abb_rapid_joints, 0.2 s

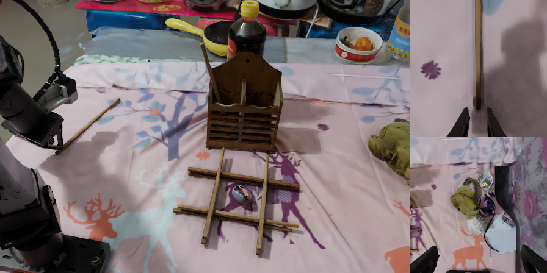R joints -12 78 98 -84 -6 -12, 278 -354 297, 43 0 -90, 1 -100 0, 93. L joints 32 77 36 -37 13 48, 219 405 32, 30 -7 -95, -28 -96 -1, 23. Camera -238 1 554, 71 14 -69, 19 -98 0
T_ROB_R: MoveAbsJ [-12.5,78.3,97.6,-84.1,-5.5,-11.8], vmax, fine, tool0;
T_ROB_R: g_MoveTo 93.1;
T_ROB_L: MoveAbsJ [32.4,76.5,36.3,-37.2,12.6,47.6], vmax, fine, tool0;
T_ROB_L: g_MoveTo 22.9;

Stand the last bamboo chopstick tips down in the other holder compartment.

T_ROB_R: g_MoveTo 93.2;
T_ROB_L: MoveAbsJ [33.1,75.8,35.1,-35.9,15.0,47.8], vmax, fine, tool0;
T_ROB_L: g_MoveTo 22.7;
